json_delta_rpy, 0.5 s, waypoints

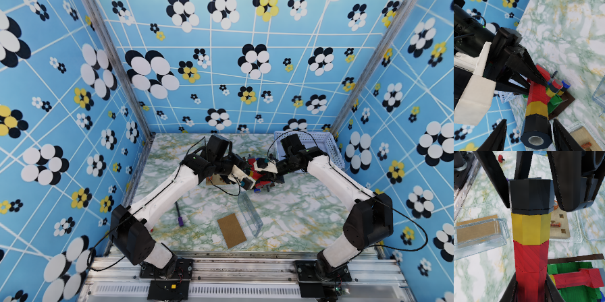R 306 -63 210, 2 75 -66, 99 10 14, 26. L 291 -3 272, 24 -76 -60, -52 42 -74, 46. Camera -124 65 896, 64 1 -77, 1 -100 0

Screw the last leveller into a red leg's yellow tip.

{"right": {"position": {"x": 2.5, "y": -0.5, "z": 0.8}, "rotation": {"roll": -0.3, "pitch": -3.3, "yaw": 1.6}, "grip": 0.00}, "left": {"position": {"x": -5.6, "y": 14.5, "z": 1.1}, "rotation": {"roll": 1.9, "pitch": 1.4, "yaw": 0.9}, "grip": 0.49}}
